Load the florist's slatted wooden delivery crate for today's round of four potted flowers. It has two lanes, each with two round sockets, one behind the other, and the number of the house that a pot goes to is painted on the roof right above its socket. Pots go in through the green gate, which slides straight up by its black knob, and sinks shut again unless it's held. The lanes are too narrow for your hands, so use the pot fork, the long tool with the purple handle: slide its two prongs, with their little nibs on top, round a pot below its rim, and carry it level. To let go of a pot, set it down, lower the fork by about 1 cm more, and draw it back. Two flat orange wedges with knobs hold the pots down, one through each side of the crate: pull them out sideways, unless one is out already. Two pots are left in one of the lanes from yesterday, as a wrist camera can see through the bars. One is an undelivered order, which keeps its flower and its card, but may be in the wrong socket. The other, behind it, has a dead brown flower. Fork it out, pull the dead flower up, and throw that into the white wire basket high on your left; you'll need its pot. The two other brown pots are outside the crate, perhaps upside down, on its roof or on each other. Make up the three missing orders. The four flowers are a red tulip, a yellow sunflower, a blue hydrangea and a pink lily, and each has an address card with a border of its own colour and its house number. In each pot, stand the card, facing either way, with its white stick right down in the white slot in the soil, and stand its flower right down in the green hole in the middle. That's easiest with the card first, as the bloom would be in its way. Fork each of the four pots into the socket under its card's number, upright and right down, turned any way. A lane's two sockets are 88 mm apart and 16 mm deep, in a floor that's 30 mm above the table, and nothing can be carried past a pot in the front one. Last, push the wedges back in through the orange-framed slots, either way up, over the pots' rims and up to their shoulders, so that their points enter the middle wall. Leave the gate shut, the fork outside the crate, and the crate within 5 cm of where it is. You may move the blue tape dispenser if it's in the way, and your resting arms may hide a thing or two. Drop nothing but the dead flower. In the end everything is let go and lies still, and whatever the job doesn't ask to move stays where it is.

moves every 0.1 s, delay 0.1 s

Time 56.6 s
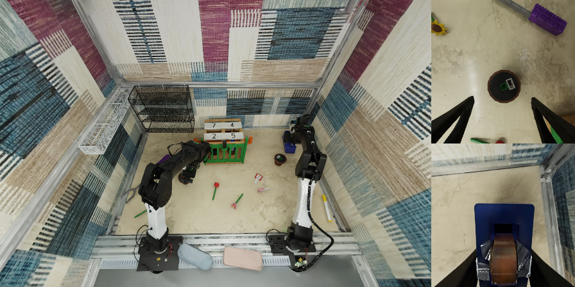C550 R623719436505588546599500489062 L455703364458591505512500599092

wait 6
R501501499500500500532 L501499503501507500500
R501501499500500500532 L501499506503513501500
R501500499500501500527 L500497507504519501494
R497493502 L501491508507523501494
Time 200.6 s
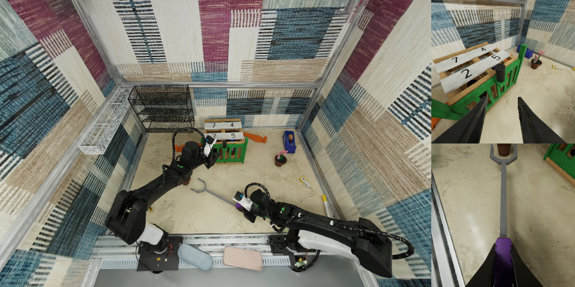C550 R526711322440573534549499587021 L500671381566538565570498429048

L509488511503498497500
L510487512503498498500
L508486510504498498500
L506485508504499498500
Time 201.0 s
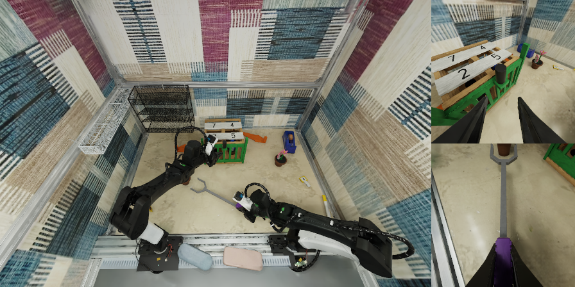C550 R526711322440573534549499587021 L502672383566539565571497430048

L504485505504499498500
L504485505504499498500
L504485505504499498500
L504485505504499498500
L504487504504499498500
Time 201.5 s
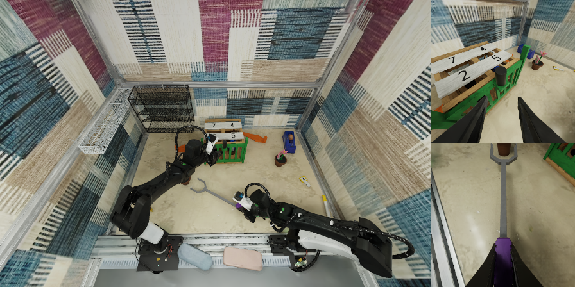C550 R526711322440573534549499587021 L502670383566538565571497430048

L503492503503499498500
L501496502
L500497502
L500498501
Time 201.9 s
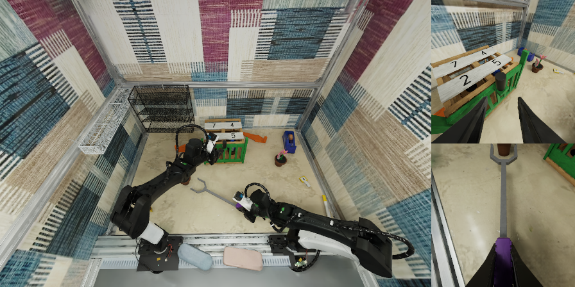C550 R526711322440573534549499587021 L503669384566535566572498430048

hold
hold
hold
L500503499
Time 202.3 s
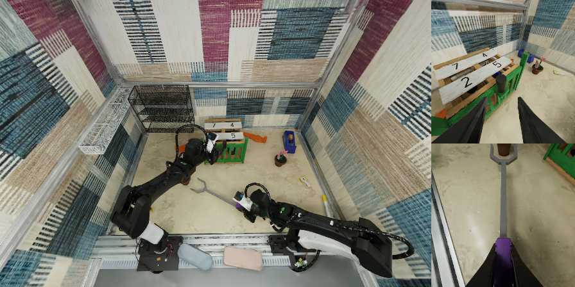C550 R526711322440573534549499587021 L503668384566534567572498430048

L500503499
L500503499
L500503499
L500503499
L504505506
L509506512
L513507517
L514499517
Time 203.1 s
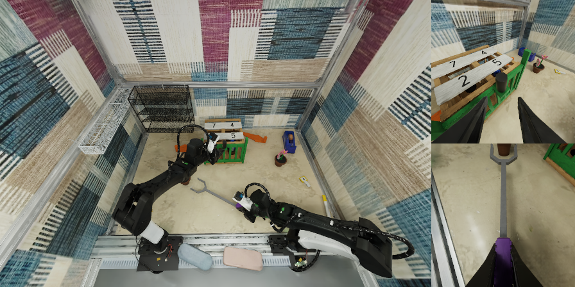C550 R526711322440573534549499587021 L505673386565538566572497430048

L512491516503499499500
L510488514504499498500
L507488510503499498500
L506491509
